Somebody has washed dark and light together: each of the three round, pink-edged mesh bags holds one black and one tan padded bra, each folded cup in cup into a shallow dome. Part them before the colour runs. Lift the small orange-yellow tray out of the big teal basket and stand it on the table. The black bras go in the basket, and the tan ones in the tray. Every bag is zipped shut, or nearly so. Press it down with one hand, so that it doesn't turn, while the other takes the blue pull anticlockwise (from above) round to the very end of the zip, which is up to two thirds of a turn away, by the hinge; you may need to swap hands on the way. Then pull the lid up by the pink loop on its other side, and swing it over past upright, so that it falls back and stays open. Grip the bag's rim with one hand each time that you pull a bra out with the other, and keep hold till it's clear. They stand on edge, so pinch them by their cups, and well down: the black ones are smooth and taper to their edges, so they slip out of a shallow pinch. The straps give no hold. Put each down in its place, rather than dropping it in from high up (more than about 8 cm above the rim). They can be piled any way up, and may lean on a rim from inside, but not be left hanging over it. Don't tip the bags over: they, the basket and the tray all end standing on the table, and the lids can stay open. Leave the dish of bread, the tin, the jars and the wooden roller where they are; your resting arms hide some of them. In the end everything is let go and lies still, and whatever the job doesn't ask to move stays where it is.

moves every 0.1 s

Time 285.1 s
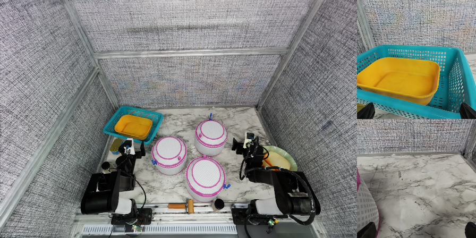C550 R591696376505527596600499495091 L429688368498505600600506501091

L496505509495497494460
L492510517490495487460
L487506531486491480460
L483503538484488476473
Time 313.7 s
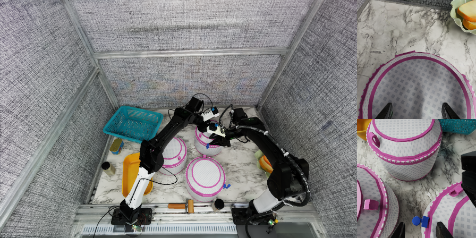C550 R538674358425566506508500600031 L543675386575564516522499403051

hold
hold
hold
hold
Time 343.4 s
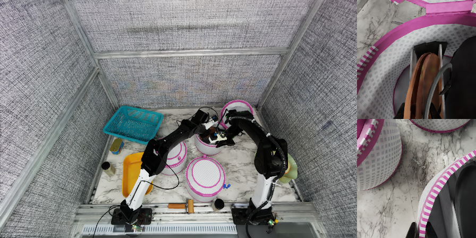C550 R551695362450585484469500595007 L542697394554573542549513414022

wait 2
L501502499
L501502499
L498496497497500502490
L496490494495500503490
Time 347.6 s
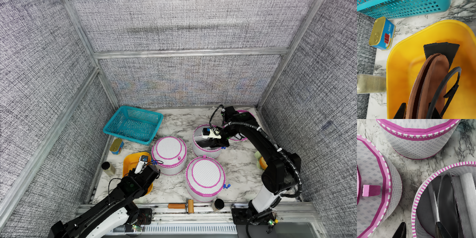C550 R539679356446584498497500600028 L436699328461562568586551503032

R504499495 L485503495499496510520
R504498497 L486503495499496509500
R504498498 L487504495499497508500
R504498498 L490504495498498507500
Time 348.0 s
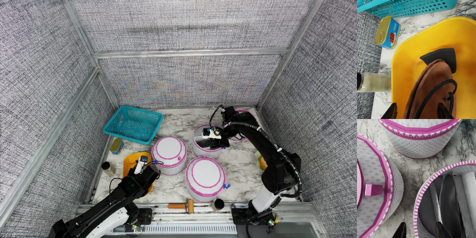C550 R540679355446584498497501600028 L434700328456560567583555505042

R504498498 L493502496499498504500
R503499498 L497500498
R502500498
R502502499
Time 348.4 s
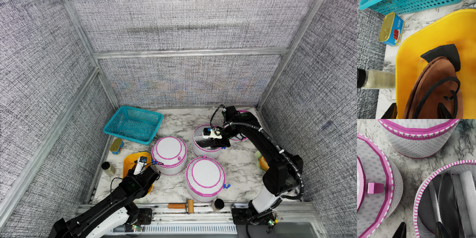C550 R540677355447585500498499600028 L432700327453559566581558506042

R501504499
R501504499
R500503500
hold
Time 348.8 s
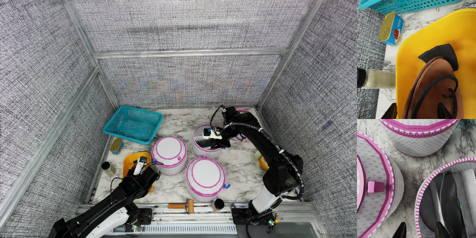C550 R541678355447585499499500600028 L432700327453559566581558506042

hold
hold
hold
hold
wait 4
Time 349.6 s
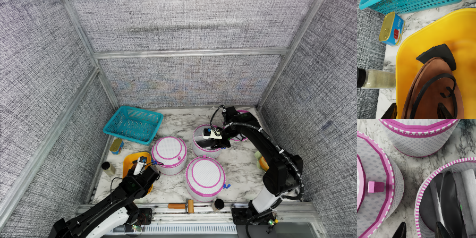C550 R541678355447585499499500600028 L432700327453559566581558506042

hold
hold
hold
hold
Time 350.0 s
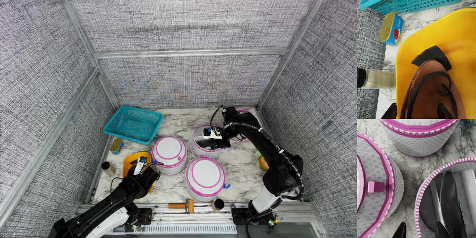C550 R541678355447585499499500600028 L432700327453559566581558506042

hold
hold
hold
hold
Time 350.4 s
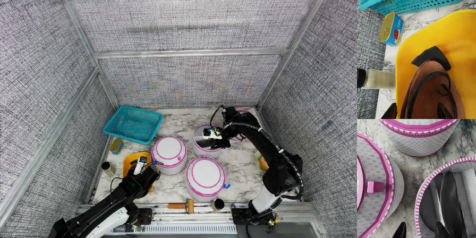C550 R541678355447585499499500600028 L432700327453559566582557506042

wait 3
R500498500 L495500490497497502500
R500498500 L491499480495494504500
R500498499 L493492474496494504500
R501498499 L495485472497493504500
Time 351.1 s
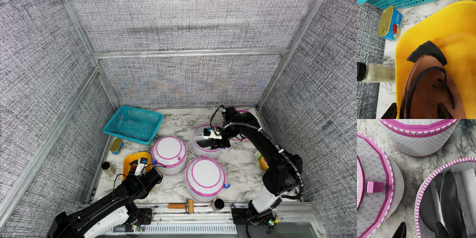C550 R541678355447585499499500600028 L434699323452562563582558505042

R501498500 L503473474502495501500
R501497500 L509465477506496498500
R503493504501504500500 L524464479505499488530
R505489508502506500500 L534466481503501479530
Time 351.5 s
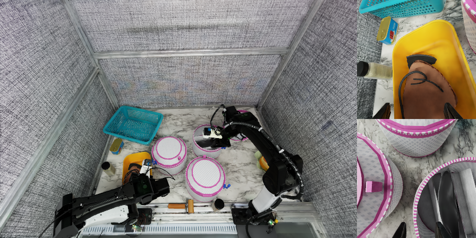C550 R541677356447585500500499600028 L445689318462563568587549504064

R509485515503510500500 L548470486496504470516
R511482520504512500500 L557474491491508465500
R513485526503514499500 L564477501486515470500
R513490529501515499500 L572478509485522475500
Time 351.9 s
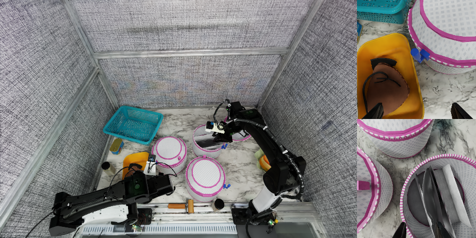C550 R544671362447584510511495599028 L464678317493575565599513495072

R513497532499515499500 L576482520485529486500
R512502532498514499500 L581484526486535492500
R511504532498513499500 L582490532486539498500
R510503532498511499500 L581491535487542499500
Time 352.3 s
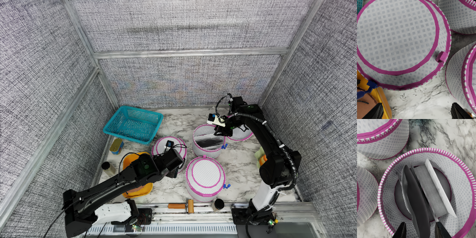C550 R547671372448584516524497597028 L486673328515585551595502469072

R509504531498510499500 L578491537488544497500
R509506531497510499500 L576490537489545495500
R508509528496509499500 L575492538491547492500
R508510528496508499500 L575494538492547490500
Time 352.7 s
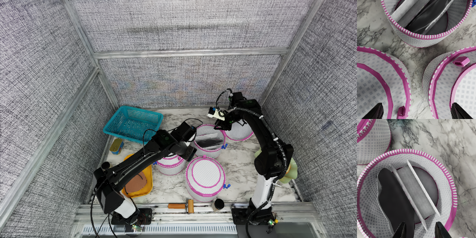C550 R549673383450584519532498595028 L509670345535588531577492437072

R507511528496508499500 L573496539495548486500
R507512528497507499500 L571497539498548482500
R506514532498507499500 L565504538501546480500
R505516536499506499500 L560509538504543478500
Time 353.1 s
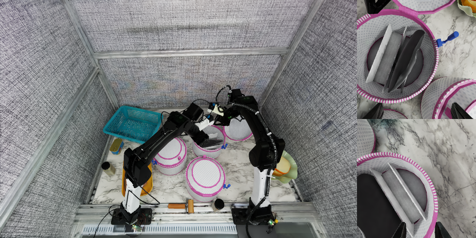C550 R550676394450584521538499593028 L531670364558581513544482412072

R503519532500505499500 L545515528505532482500
R502522524500503499500 L531518518505523486500
R502523509498502499500 L515518503502514492500
R502522503 L508516498501509494500
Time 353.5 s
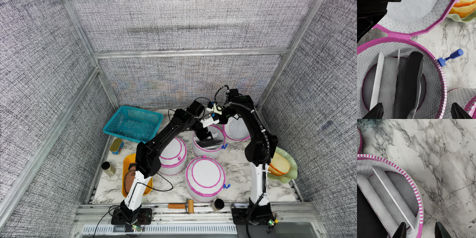C550 R550682400451585521540501592028 L539676370567574503524482405072

R502517501 L504514497500506496500
R502509501 L501509497499505497500
R501492505504501499500 L502495499501504495500
R501489505504501499500 L503493500502503495500
